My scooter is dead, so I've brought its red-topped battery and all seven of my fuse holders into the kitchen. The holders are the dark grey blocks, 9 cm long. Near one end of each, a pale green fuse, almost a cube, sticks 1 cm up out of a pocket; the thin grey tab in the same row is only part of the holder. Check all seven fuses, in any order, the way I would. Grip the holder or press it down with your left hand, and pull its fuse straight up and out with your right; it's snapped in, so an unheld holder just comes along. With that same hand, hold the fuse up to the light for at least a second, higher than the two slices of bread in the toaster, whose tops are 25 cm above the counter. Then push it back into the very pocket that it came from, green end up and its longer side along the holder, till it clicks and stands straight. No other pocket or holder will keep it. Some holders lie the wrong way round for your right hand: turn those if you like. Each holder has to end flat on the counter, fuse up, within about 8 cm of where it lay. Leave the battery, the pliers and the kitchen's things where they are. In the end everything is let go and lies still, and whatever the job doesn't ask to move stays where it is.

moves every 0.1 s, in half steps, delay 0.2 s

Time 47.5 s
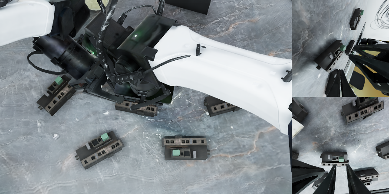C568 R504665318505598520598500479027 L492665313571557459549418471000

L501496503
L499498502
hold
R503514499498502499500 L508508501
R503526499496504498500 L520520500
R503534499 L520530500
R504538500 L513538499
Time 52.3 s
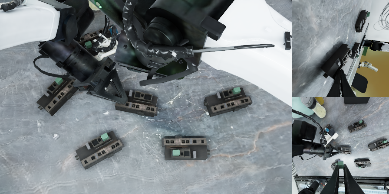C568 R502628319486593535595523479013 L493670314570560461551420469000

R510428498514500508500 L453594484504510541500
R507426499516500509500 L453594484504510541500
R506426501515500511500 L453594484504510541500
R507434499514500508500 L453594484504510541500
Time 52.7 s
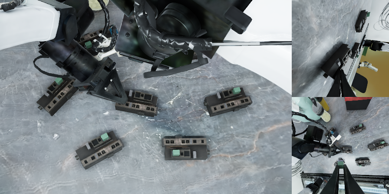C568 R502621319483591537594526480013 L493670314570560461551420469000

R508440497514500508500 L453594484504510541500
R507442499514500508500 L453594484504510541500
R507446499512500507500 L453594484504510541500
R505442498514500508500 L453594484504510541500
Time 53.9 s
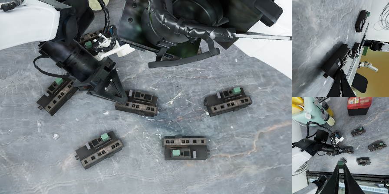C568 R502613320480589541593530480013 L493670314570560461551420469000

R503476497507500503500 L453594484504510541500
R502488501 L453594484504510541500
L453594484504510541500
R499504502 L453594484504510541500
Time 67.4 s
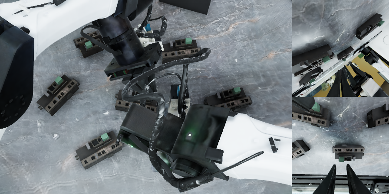C568 R518667287500598520600500499027 L509661312545571447583444496000

R504530502
R504528502
R502520501
R502516501
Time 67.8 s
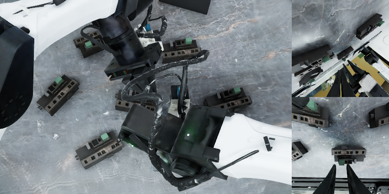C568 R518670287500598520600501498027 L509661312545571447583444496000

R503514499
R504514500
R504514500495498496500
R505514498495498496500
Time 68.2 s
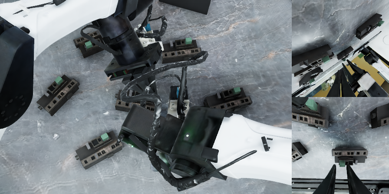C568 R517670287499598521600501498027 L509660312546571447583444496000

R505512498
R503506497
hold
hold
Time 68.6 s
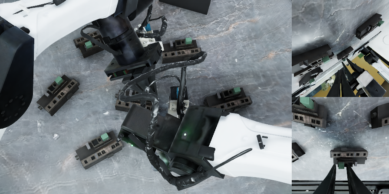C568 R518671288501598520600499499027 L509660312546571447583444496000

hold
hold
hold
hold
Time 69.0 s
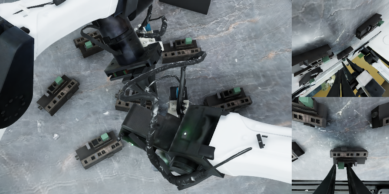C568 R518672287501598519600499499027 L509660312546571447583444496000

hold
R500500500501500498494
R500500500501500498494
R500500500500500500487
R500498500502500501488
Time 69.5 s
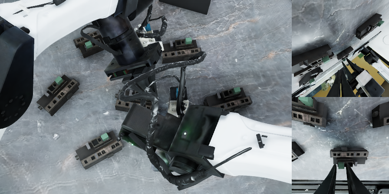C568 R518672287501598519600499499024 L509660312546571447583444496000

R500498500502500501490
R500498500502500501492
R499498502502502501495
R499498502502502501495
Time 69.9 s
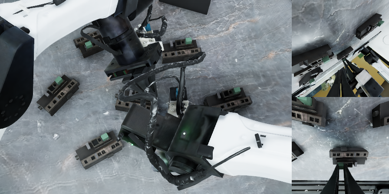C568 R518672287501598518600499499013 L509660312546571447583444496000

R503498499502486501504
R506498496500470500500
R507500494499456502500
R508500491500448500500
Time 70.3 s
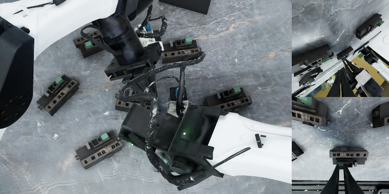C568 R518672287500598519600499504013 L509660312546571447583444496000

R507500488499444502500
R507498488497442501500
R507500490497440501500
R505498489497440501500
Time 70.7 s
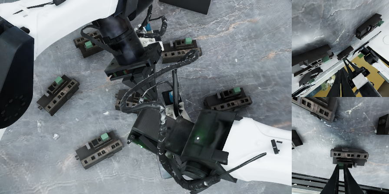C568 R519672286496598519597499524013 L509660312546571447583444496000

R505498489499440502500
R505498489499440502500
R504498491499440502500
R504498491499440502500
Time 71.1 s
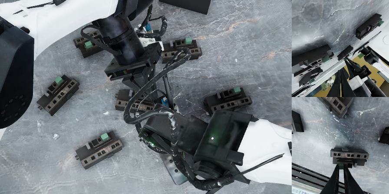C568 R521672285492598517587499549013 L509660312546571447583444496000

R504498491498440504500
R504498491498438504500
R504498491498440504500 L518504477
R501498492498442504500 L539508456
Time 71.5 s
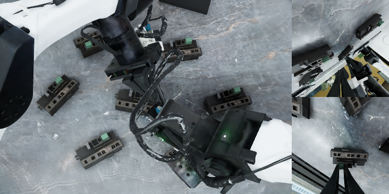C568 R523672284488598514571499570013 L509660312546571447583444496000

R500498491498452504500 L539508451
R501498492498456504500 L544504449
R501498492497458503500 L542500459501494498500
R501498492497460503500 L539500465501494498500
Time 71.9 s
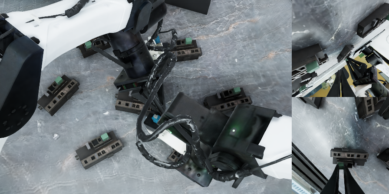C568 R524672284485598511551498586013 L515663304543571445583445494000

R500498491497470503500 L527498479501494498500
R498498490497478503500 L524500480
R498498490496486505500 L519500482
R497498492496492505500 L517498481
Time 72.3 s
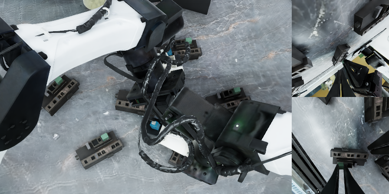C568 R525672284484598509539498592013 L520664299544571445584445496000

R497498492496494505500 L519496482
R498498490497496503500 L516494483
R498498490497496503500 L513496486
R497498492 L510496487
